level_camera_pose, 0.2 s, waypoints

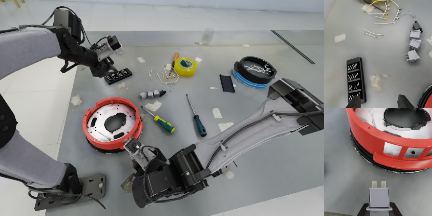R -38 496 130, -59 66 46, 60 -2 80, 24. L -164 376 459, 52 68 51, 46 27 -84, 45. Camera 555, 8 81 58, 100 -9 0
R490624282441566546560498580024 L459594365552568551546527416045

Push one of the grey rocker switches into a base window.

R486623287439561551564500577000 L461598365543580541570499429045
